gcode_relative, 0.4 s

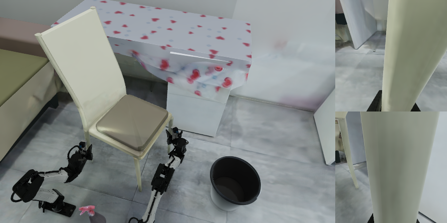R 616 -242 238, 71 70 6, 70 -71 2, 26. L 361 236 191, 98 16 -11, 16 -99 -2, 26. Camera -325 -431 1453, 67 15 -73, 27 -96 5

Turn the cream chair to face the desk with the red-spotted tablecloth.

T1 G91 G1 X25.8 Y21.1 Z-0.3 A-0.1 B0.3 C2.2 S0.0
T2 G91 G1 X-8.6 Y-1.5 Z5.3 A0.3 B-0.6 C3.8 S0.0
